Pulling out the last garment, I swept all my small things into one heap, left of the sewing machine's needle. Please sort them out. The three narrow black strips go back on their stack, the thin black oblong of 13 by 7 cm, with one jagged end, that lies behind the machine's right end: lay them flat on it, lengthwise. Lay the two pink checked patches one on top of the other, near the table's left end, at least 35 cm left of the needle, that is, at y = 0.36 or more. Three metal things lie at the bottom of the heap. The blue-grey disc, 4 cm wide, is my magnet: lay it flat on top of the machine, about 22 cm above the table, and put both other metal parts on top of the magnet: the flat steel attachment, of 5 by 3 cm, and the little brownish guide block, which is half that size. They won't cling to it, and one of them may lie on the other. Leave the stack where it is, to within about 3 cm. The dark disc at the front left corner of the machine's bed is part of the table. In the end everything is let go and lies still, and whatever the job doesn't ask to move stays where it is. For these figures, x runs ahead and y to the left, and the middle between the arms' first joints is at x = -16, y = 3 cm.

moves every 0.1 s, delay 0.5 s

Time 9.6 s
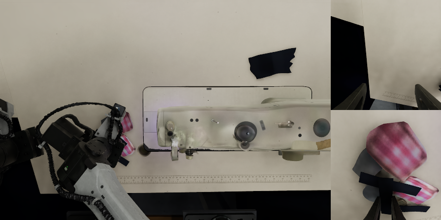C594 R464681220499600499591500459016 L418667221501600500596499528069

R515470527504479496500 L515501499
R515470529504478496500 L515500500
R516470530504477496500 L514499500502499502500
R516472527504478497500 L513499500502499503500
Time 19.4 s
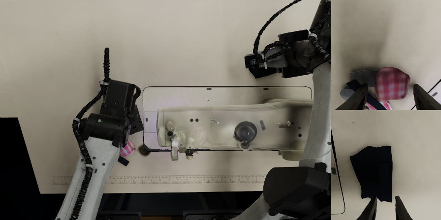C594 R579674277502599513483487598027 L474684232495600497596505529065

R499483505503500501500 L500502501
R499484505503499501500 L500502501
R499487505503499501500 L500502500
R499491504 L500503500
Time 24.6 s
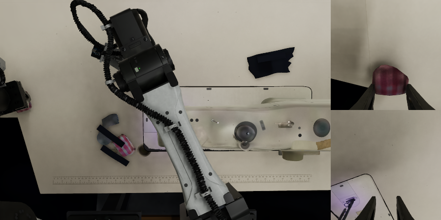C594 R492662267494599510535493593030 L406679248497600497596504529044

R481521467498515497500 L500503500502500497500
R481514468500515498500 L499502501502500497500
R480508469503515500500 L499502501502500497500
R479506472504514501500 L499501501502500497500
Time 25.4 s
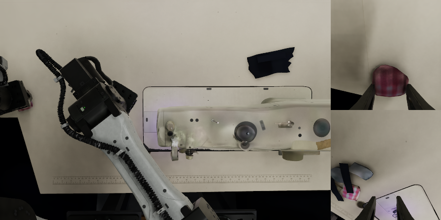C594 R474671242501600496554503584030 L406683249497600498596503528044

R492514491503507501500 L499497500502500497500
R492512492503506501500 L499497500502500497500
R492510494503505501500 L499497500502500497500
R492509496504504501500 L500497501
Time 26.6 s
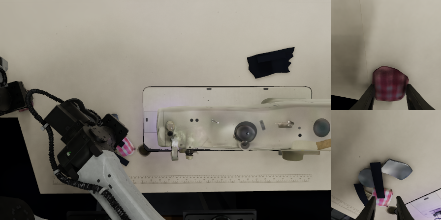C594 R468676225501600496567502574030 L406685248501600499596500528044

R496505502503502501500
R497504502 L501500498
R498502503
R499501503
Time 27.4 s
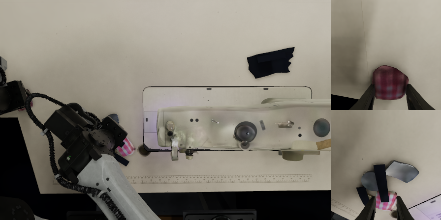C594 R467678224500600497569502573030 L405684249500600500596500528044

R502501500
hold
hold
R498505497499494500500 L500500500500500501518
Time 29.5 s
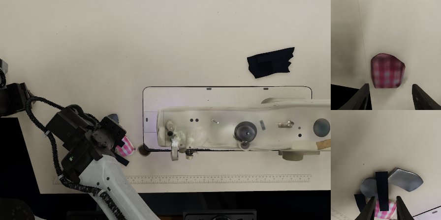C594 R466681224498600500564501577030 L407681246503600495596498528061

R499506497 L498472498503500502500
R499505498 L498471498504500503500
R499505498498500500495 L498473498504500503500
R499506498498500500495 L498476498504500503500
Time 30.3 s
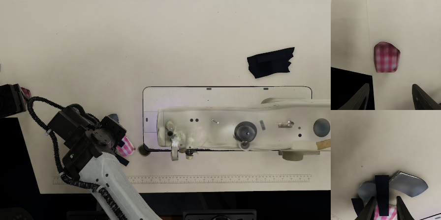C594 R466683224499600499562502578030 L408673245503600496596498528061

R502505501500501498494 L497483500504500502500
R503505502501501497494 L497490500
R503505503501501497494 L498497500
R504505503501501497495 L499502500
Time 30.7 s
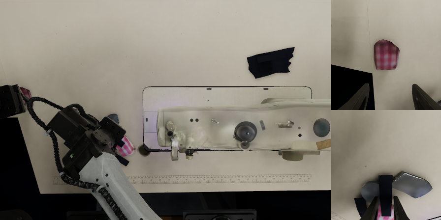C594 R465683223497600497562504578021 L408672245503600496596498528061

R504505503501501497495 L500503500
R504505503501501497507 L500503501
R504505503501501497500 L500503501
R504505503501501497500 L500503501
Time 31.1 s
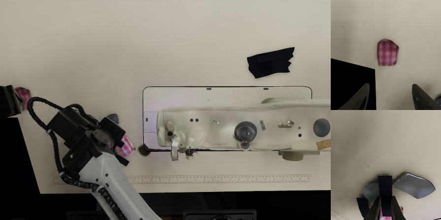C594 R464683222496600496562506578016 L407666245501600500596500528061

R504505503501501497500 L500503501
R504505503501501497500 L500503500
R504505503501501497500 L500503500
R504505503501501497500 L500503500
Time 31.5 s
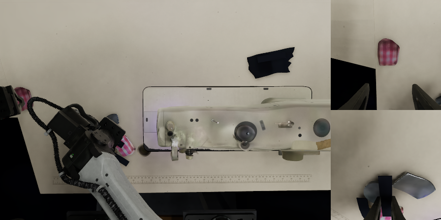C594 R464683222496600495562506578015 L407666245501600500596500528061

R504499503501501497500 L500503500
R504492503501501497500 L500503500
R507474516503498497500 L500503500
R510457529505496498500 L500503500
R513452540507494499500 L500503500
R520454545508494499500 L500502500
R526465542507494496500 L500502500
R529473539506492494500 L500502500
R528476539506492494500 L500502500
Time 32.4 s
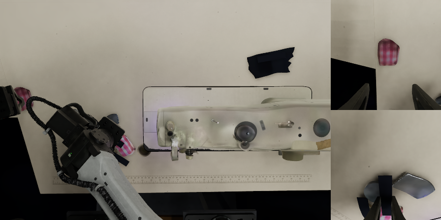C594 R464683222497600495561506579015 L407666245500600500596500528061

R528475539507492495500 L500502500
R531474541508492495500 L500502500
R533475541508492496500 L500502500
R533476540508492496500 L500502500
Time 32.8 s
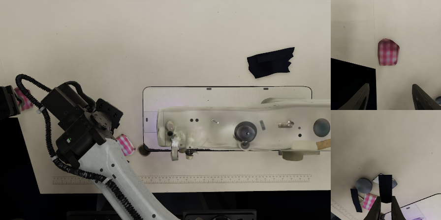C594 R465671236493600501555503583015 L407666245500600500596500528061

R537479538507492495500 L500502500
R539480537507492495500 L500502500
R540480534507492495500
R544481531506492495500
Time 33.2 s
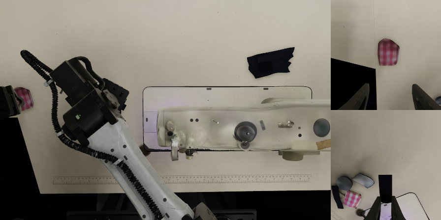C594 R470667249493600506548499587015 L407666245500600500596500528061

R546482529506492495500
R547484526506492495500
R549486522505492495500
R550487520505491495500
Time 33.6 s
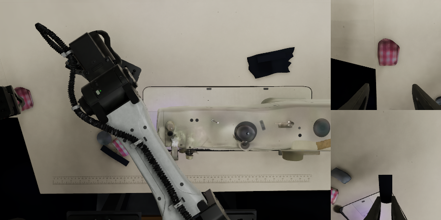C594 R478664260492599510542494591015 L407667245501600500596499528061

R549487518505492495500
R551488514505492495500
R552489511504491496500
R551489508504491496500
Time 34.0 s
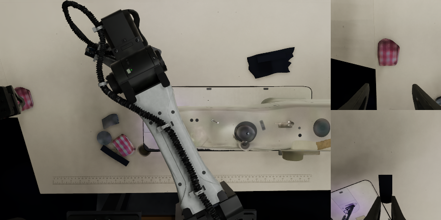C594 R490662269493599513534490593015 L407667245501600499596499528061

R551483509506491497500
R549481508506491498500
R547477506506491498500
R547474505507491499500
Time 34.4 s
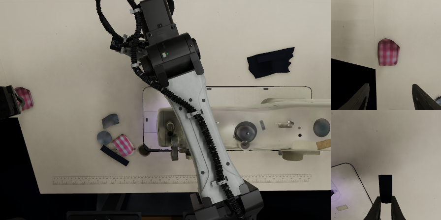C594 R504664273495599512527489596015 L407667245501600499596499528061

R547475502506491499500
R547475501506491499500
R547474500506491498500
R547474499505491498500
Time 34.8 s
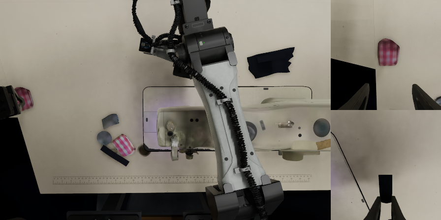C594 R519668275497600509519492598015 L407667245501600499596499528061

R546474498505491498500
R547475497504491498500
R548477495503491498500
R546478494502491497500
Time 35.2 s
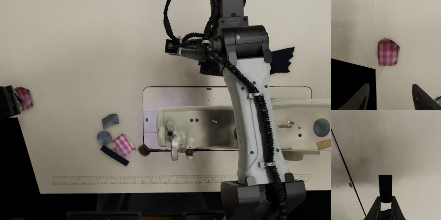C594 R532669276497600508512492599015 L407667245501600499596499528061

R546481493501491497500
R546484493499490497500
R546490491497491497500
R546500489495491497500
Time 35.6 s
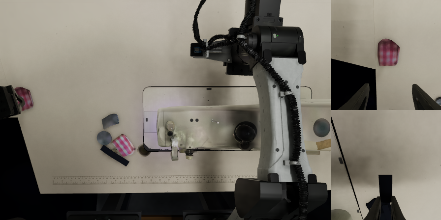C594 R547670276498600508503492600015 L407667245501600500596499528061

R543507485494491497500
R537507486494492497500
R529508488496494497500
R522507491497496497500
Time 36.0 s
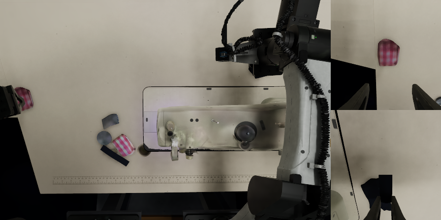C594 R561668276499599510494490599015 L407667245501600500596500528061

R517505493498497497500
R513508494499499497500
R511510494499500497500
R511509494499501497500
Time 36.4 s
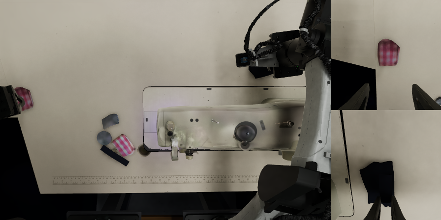C594 R573673274498600506487494599015 L407667245501600500596500528061

R511502496500501496500
R512501497500502496500
R511503495499502497500
R511501495499502497500
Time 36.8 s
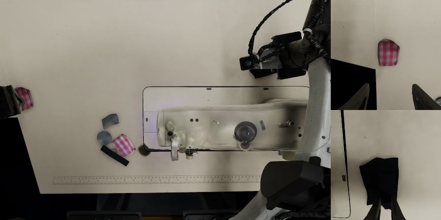C594 R575677273498600504482495598015 L407667245501600500596500528061

R511502494499502497500
R511502494499502497500
R511501494499502497500
R511500494499502497500
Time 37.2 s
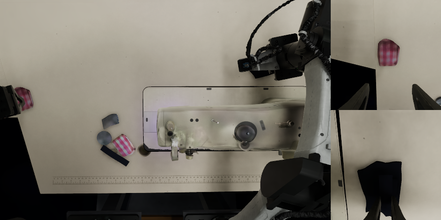C594 R575680274498600505481495598015 L407667245501600500596500528061

R511499494498503497500
R510498493498503497500
R510497494498503497500
R511495494499503497500
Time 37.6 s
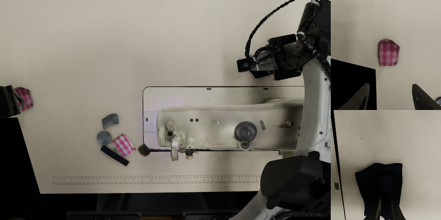C594 R575682274498600505481495598015 L407667245501600500596500528061

R511495494499503497500
R511495494499503497500
R510495494499502497500
R507495495499502498500
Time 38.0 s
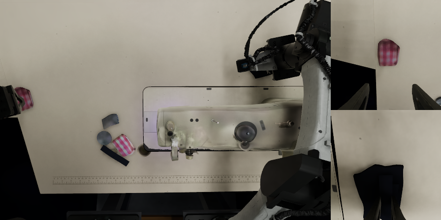C594 R575683274498600505481495598015 L407667245501600500596500528061

R503495497
R500494498
R499494499
R499494499
R498494499
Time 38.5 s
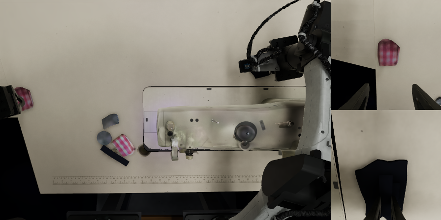C594 R577683273500600504482496598015 L407667245501600500596500528061

R498495499
R499495499
R499495499
R499495500
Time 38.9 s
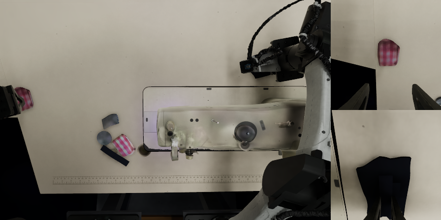C594 R578683272501600503483497598015 L407667245501600500596500528061

R499495500
R499495501
R499496501
hold
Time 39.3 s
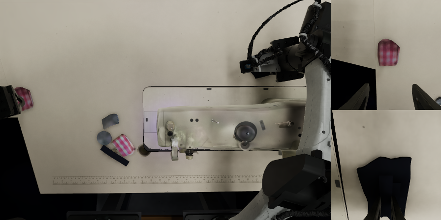C594 R578683272501600503483497599015 L407667245501600500596500528061

hold
hold
hold
hold
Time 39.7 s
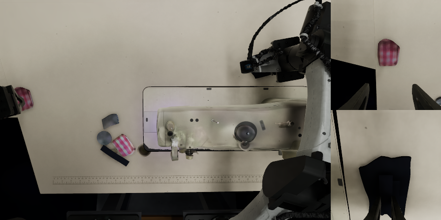C594 R578682272501600503483497599015 L407667245501600500596500528061

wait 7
R500501501500500500514
R500501501500500500511
R500501501500500500506
hold
hold
hold
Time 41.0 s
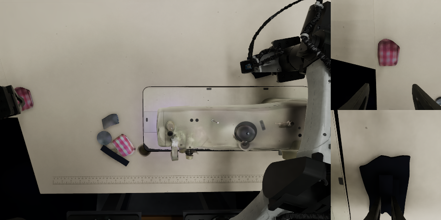C594 R578682272501600503483497599018 L407667245501600500596500528061

R501496500
R500491500
R483479498501502500500
R466468497503504500500
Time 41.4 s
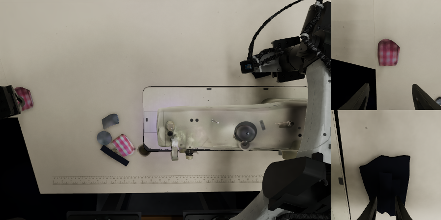C594 R578682272501600503483497599027 L407667245501600500596500528061

R454466497504506499500
R447471496504507500500
R451482496504508500500
R457493496502510500500
R460496500503510500500
R460495505505510499500
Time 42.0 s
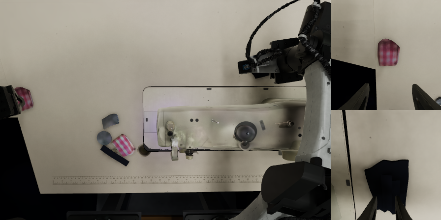C594 R574678271501600503486497599027 L407667245501600500596500528061

R458493506506510499500
R457492507506510499500
R459493509506510499500
R459495509505511498500
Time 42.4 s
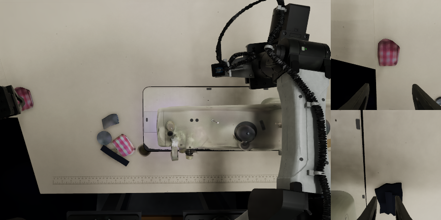C594 R559672268500600503490497599027 L407667245501600500596500528061

R459496509504511498500
R459496510504511498500
R458496511503511499500
R458499511502511499500
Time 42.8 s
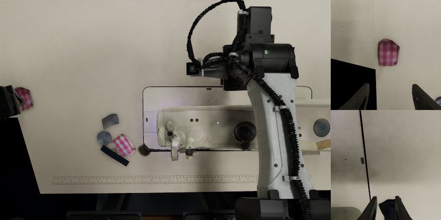C594 R542671266500600503498497600027 L407667245501600500596500528061

R459506508499511499500
R459513503496511498500
R458516500494510498500
R459515499495510498500
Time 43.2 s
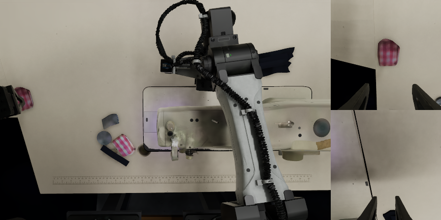C594 R528669267501600506506494600027 L407667245501600500596500528061

R459513495495510498500
R460513490495511498500
R461514488495510498500
R462514483496510497500
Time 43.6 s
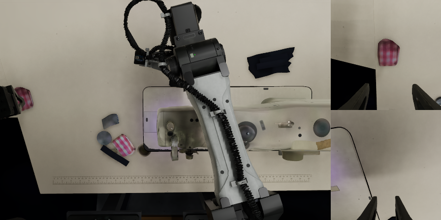C594 R513667269500600507515493599027 L407667245501600500596500528061

R463514479496510498500
R465514477496510498500
R469514472497510498500
R473514467497511498500
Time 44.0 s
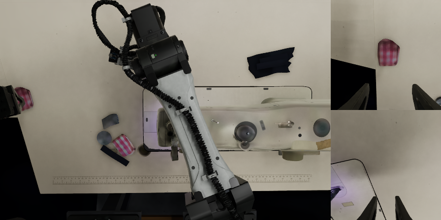C594 R500668267501600504522496597027 L407667245501600500596500528061

R475512465498510499500
R473499469504510501500
R471491472508510504500
R472489473508510504500
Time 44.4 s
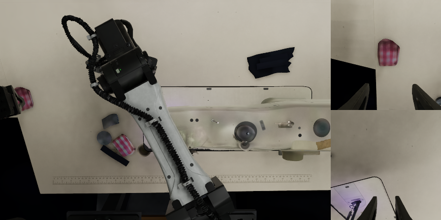C594 R489669261501600502529498596027 L407667245501600500596500528061

R473493473508510504500
R475498472507510504500
R477501469506510504500
R478500469507510504500
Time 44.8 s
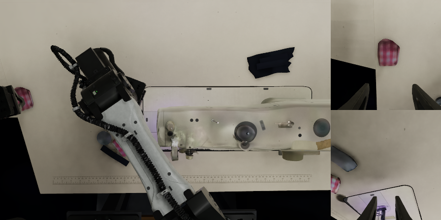C594 R482675245507599493538504593027 L407667245501600500596500528061

R477499470507510504500
R478499473507510505500
R482499483507508505500
R485503488506507504500
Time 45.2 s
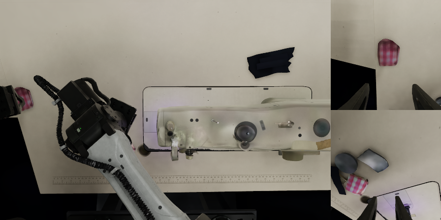C594 R476673232507600495544502590027 L407667245501600500596500528061

R487504492506506504500
R487506492505504504500
R488505492505503504500
R487503495506502505500
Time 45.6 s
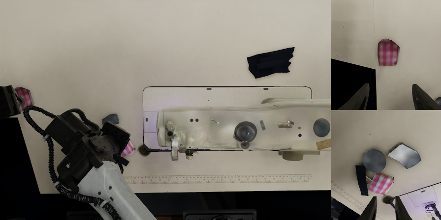C594 R472674220507600496550500587027 L407667245501600500596500528061

R488501497506502505500
R488501498505502504500
R488501499505502504500
R489502499505501504500
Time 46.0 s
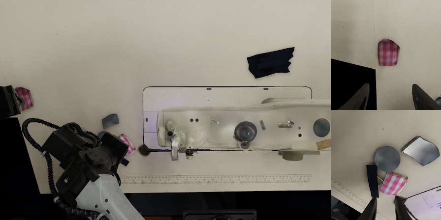C594 R470676214507600497555499583027 L407667245501600500596500528061

R491502499505501503500
R491500501505500504500
R491498504505500504500
R492497505505500504500
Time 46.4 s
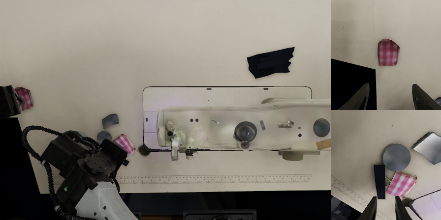C594 R469677210506600498557499582027 L407667245501600500596500528061

R492497506505499503500
R493498506504499503500
R493498505504499503500
R494498505504499503500
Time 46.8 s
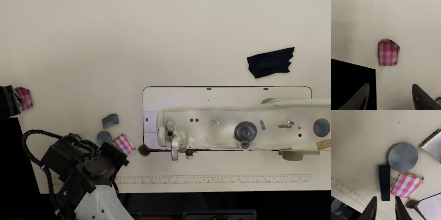C594 R468678208506600498558498581027 L407667245501600500596500528061

R496498504503499502500
R498499503
R499501502
hold
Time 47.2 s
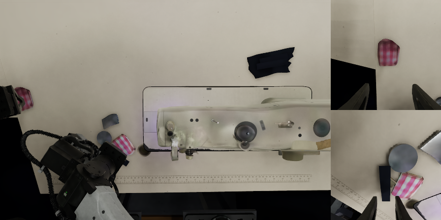C594 R468678209505600498558498581027 L407667245501600500596500528061

hold
hold
hold
R501506499
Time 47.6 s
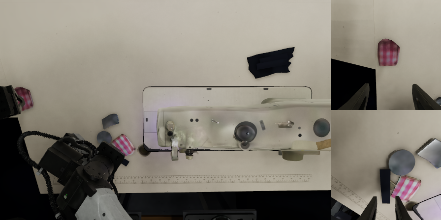C594 R466677210503600501558497581027 L407667245501600500596500528061

R501511499
R501511499
R501512499
R500513499
R501513499
R501514499
R501514499
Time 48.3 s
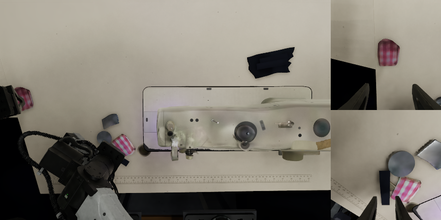C594 R466678210502600502558497581027 L407667245501600500596500528061

R501515499
R502515498
R502515498
R502515498498500497500
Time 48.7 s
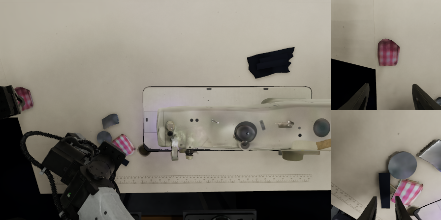C594 R466680210501600503558497581027 L407667245501600500596500528061

R502515498498500497500
R503515498498500497500
R503515498498500497495
R504515497498500496495
